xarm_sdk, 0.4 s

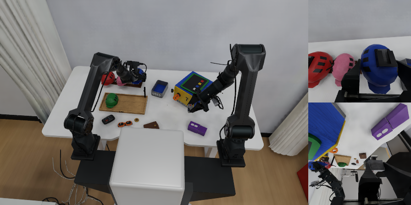R 245 -167 148, -13 62 -77, -97 -22 -2, 38. L 551 148 83, 78 -11 -62, -13 -99 2, 87. Camera -478 -11 983, 67 3 -74, 5 -100 0
right.set_servo_cartesian([245.0, -167.2, 147.5, -178.6, 39.2, -76.3])
right.set_gripper_position(320)
left.set_servo_cartesian([551.1, 148.4, 83.2, 178.4, -51.9, -6.3])
left.set_gripper_position(738)

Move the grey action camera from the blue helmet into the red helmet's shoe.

right.set_servo_cartesian([244.9, -166.9, 147.4, -178.6, 39.2, -76.3])
right.set_gripper_position(0)
left.set_servo_cartesian([547.8, 147.0, 52.2, 179.0, -49.8, -6.8])
left.set_gripper_position(387)
